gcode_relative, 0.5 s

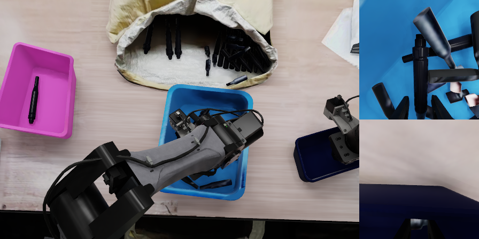R 342 -317 26, -1 0 -100, 45 -89 -1, 22. L 272 25 32, 17 18 -97, 71 -70 -1, 32. Camera 54 29 812, 37 6 -93, 16 -99 0

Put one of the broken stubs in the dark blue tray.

T1 G91 G1 X-0.8 Y-1.5 Z-1.8 A0.0 B0.2 C0.0 S38.4
T2 G91 G1 X0.2 Y-0.1 Z-0.4 A0.0 B0.0 C0.0 S0.0
